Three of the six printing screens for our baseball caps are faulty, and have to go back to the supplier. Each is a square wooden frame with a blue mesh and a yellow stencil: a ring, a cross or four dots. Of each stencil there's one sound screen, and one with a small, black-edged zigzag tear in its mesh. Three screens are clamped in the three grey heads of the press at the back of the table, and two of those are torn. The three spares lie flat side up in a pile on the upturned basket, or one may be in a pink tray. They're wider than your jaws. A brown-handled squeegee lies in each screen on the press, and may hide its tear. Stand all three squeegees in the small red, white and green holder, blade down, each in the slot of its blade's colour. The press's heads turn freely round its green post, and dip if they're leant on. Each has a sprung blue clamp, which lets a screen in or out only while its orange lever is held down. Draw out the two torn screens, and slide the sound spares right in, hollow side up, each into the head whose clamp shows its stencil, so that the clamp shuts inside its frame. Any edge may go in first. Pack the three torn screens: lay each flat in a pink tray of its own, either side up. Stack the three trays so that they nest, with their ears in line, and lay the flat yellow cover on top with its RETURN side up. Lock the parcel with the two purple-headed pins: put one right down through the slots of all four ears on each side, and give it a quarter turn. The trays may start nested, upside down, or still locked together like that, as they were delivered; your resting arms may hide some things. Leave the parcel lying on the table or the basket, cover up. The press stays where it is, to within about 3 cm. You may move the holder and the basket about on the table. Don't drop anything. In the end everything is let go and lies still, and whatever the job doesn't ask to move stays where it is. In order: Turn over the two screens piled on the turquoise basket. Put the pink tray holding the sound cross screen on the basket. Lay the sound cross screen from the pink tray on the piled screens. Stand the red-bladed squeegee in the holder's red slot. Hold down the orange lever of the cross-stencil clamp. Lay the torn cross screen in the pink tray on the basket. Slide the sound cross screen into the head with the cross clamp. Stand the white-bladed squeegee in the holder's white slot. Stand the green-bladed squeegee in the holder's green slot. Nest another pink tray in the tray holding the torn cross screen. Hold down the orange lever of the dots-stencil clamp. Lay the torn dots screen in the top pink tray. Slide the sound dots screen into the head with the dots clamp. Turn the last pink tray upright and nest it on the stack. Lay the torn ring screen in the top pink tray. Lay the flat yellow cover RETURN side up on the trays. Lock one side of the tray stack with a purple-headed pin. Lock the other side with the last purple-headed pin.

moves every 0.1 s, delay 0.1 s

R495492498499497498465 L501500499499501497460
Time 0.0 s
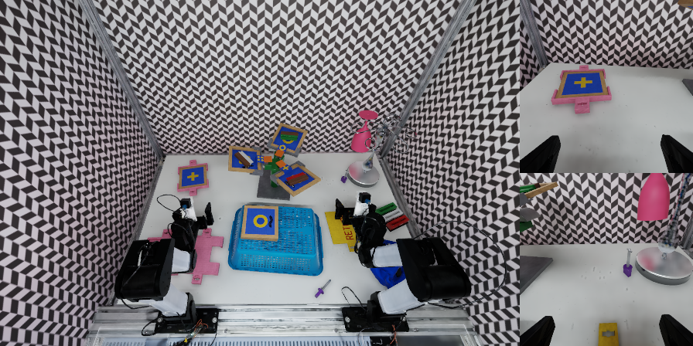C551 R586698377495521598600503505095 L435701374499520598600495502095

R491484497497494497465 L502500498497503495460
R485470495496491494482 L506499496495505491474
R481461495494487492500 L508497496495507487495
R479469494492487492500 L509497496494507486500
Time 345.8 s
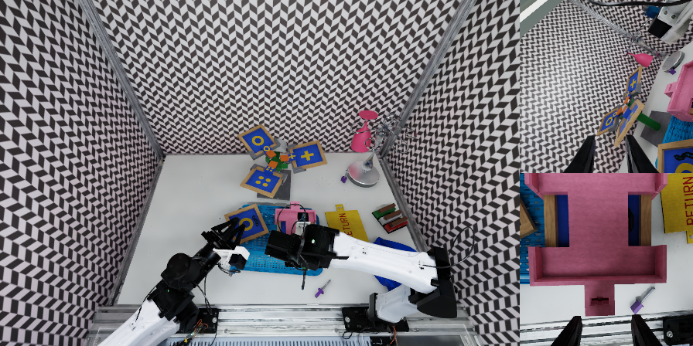C551 R530680317507593536600495494045 L485653331566486574546585474030

R523474516498499503500 L507515504478500502500
R531470517497497504500 L505514504479499502500
R536467517496496504500 L504514504479499502500
R524473511498495504500 L502512503485499502500
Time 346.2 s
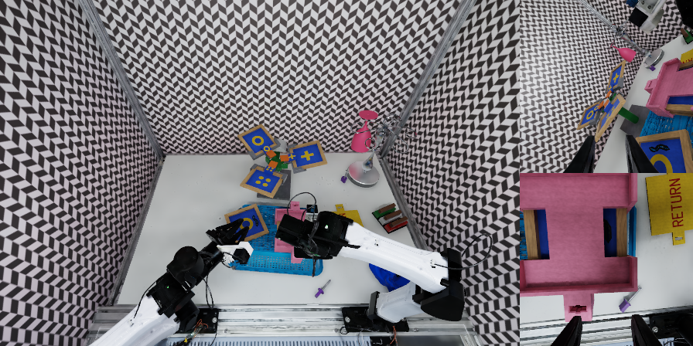C551 R540675322507595530600496492045 L487658332567502574544579457030

R524482510497494503500 L501510503485499501500
R529490512495494502500 L502510502485499501500
R537492516494494502500 L502509503483499501500
R530493513496495502500 L501506503487499501500
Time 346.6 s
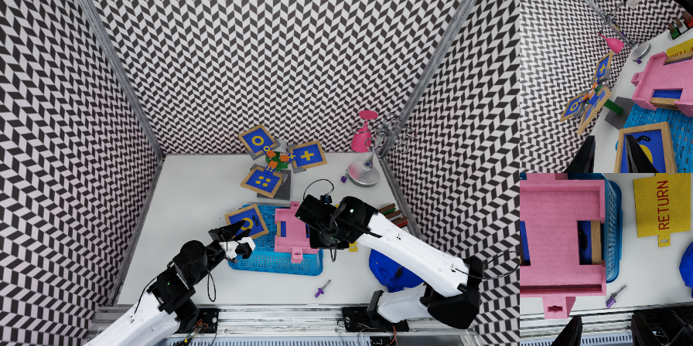C551 R550672326505597523600497493045 L488662333567514573543572446030

R526502509496492502506 L501507502486499501500
R525511510496492502506 L503508501486500500500
R530517514496493502500 L504507501484501500500
R521510515499494503500 L503505501487501500500
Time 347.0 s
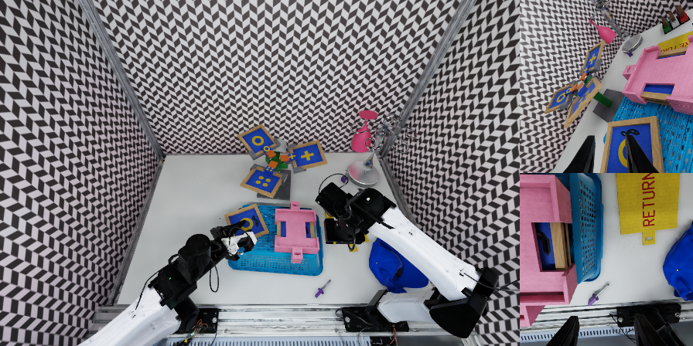C551 R562677327506599512600495495051 L489666334566525571543565437030

R516512516501492504500 L504505500486501500500
R516517517502492504500 L505505499486501500500
R521524518501494504500 L506507500484501500500
R516517518503495503500 L504505499487501500500
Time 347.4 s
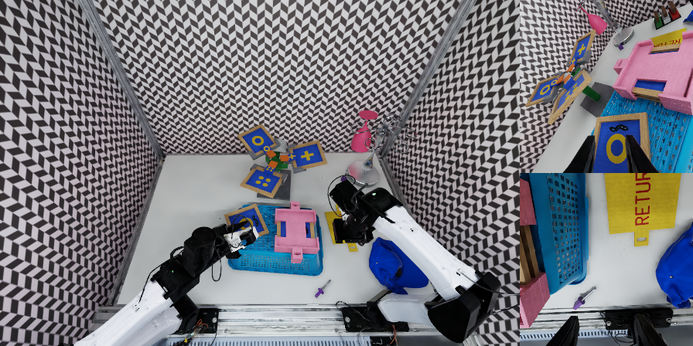C551 R570685329504600505600496498051 L490669335565535567543556429030

R513518519503494503500 L504505499487501500500
R514521520504494503500 L504506499486502500500
R519528521502495503500 L505505500484501500500
R515521519503495502500 L504503499487501500500
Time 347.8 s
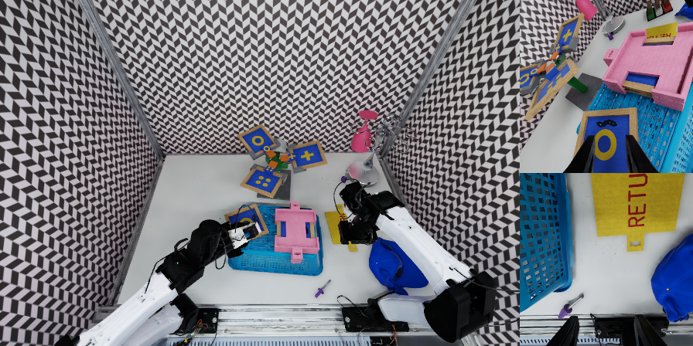C551 R575692330502600502600498500051 L491673336564545562542547422030

R513523521503495502500 L505504497487502500500
R514526522503495502500 L505506497486502500500
R519533521502496501500 L505507499484502500500
R514526520503496501500 L505504498487502500500
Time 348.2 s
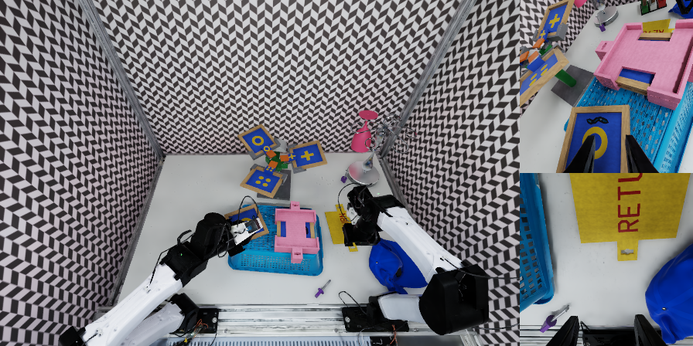C551 R582704332501600496600499502051 L492677337564555554542534416030

R514519528508495501500 L506506498484502500500
R515514535513496501500 L507509498480502500500
R512500538517497501500 L507511500479502501500
R506489536518497500500 L506510497481502500500
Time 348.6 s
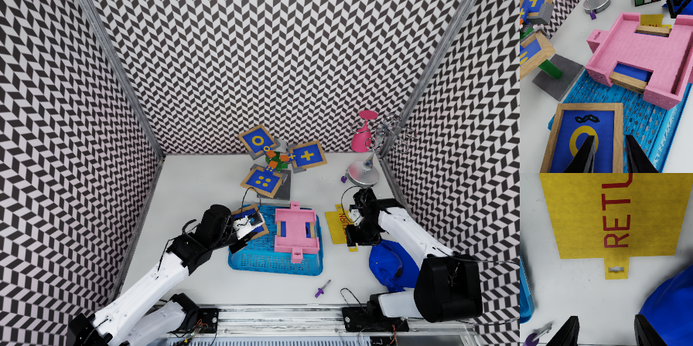C551 R587710336500600500600500503051 L493680339563564544542520412030

R501479534518497500500 L505507494485502500500
R500476530517498500500 L504504494488502500500
R500474529516499500500 L503502496490502500500
R501477526514500500500 L503500497492502500500
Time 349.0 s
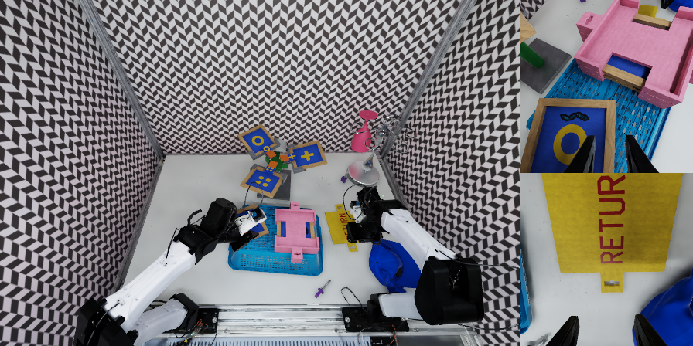C551 R586708340499600509600501506051 L494684338563569536542509410030

R501479524512500500500 L502501498494502499500
R501480523512500500500 L501502498495502499500
R501479523512500500500 L500504499495501500500
R501478523513500500500 L501506499495502500500
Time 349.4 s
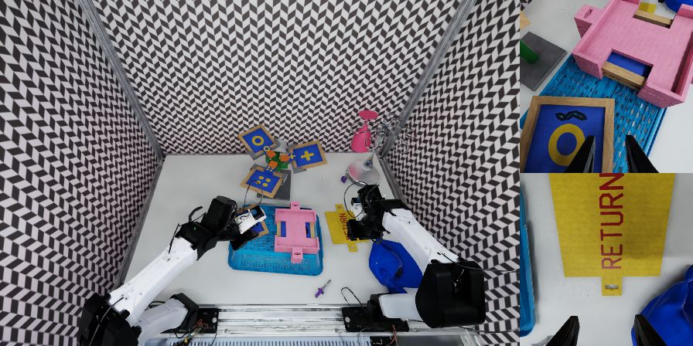C551 R586706342499599512600501506051 L494685339563570533542505409030

R501477524513500500500 L501507499494502500500
R501479523512500500500 L501505499495502500500
R501481521511500500500 L501502498497502500500
R501483519510500500500 L502500497498502500500
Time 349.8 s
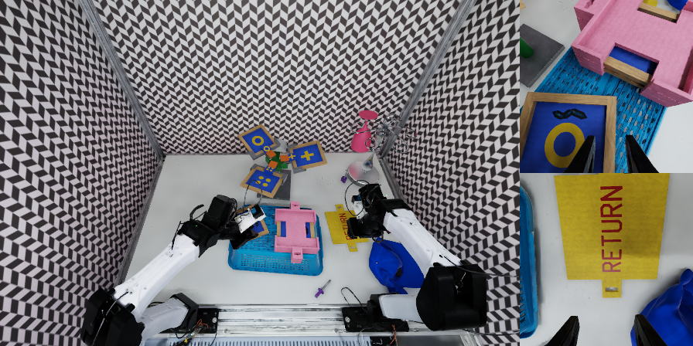C551 R586704343498599516600501506051 L494687339563572530542501409030

R501484518509500500500 L502499497
R501484518509500500500 L501499497
R502484518509500500500 L501499497
R502486516508500499500 L501499497
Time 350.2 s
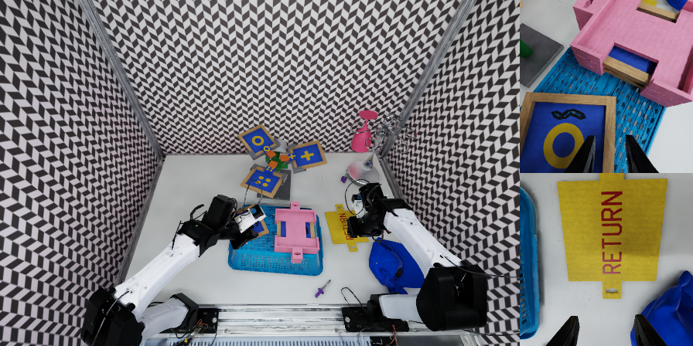C551 R586702345498598519600501506051 L494687339563572530542501409030

R501491510506500499500 L501499498
R501497505 L501498500
L501497500
L501498500
